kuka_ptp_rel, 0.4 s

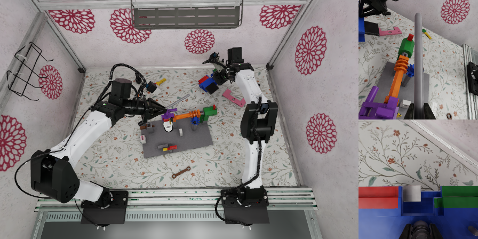R joints 3 136 121 -42 -17 -30, 586 -220 126, 52 32 -79, 60 -79 7, 16. L joints -20 91 69 -22 53 14, 325 37 243, 13 -90 -42, -89 -29 36, 10. Camera -42 -35 905, 44 1 -90, -1 -100 -2

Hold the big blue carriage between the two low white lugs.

R: PTP_REL {A1 1.90, A2 -7.52, A3 -2.59, A4 -3.64, A5 2.85, A6 2.31}
R: GRIP(0.0)
L: GRIP(0.0)
